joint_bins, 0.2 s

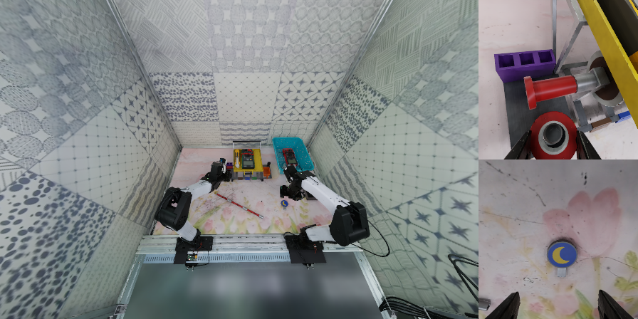R joints 15 80 57 -64 1 24, 227 -245 96, 3 0 -100, -16 -99 -1, 69. L joints -22 92 49 6 3 -12, 406 133 102, 70 -35 -63, -27 -94 22, 41. Camera -113 57 887, 63 -1 -77, -1 -100 0

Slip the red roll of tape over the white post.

128 128 128 129 128 128 192 128 127 128 127 128 128 82
